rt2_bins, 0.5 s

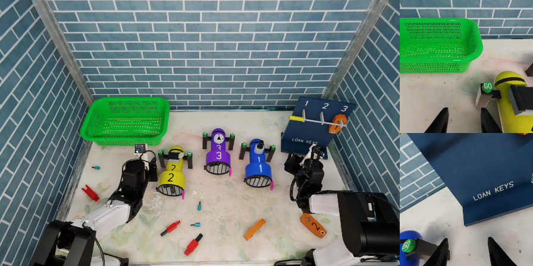R 402 -344 100, 93 -17 -33, -30 -87 -38, 48. L 374 239 126, 92 -4 -40, -4 -100 1, 37. Camera -106 45 886, 63 0 -78, -1 -100 0

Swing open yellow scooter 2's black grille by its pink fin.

0 145 138 155 187 95 91 129 96 94 145 124 176 119 159
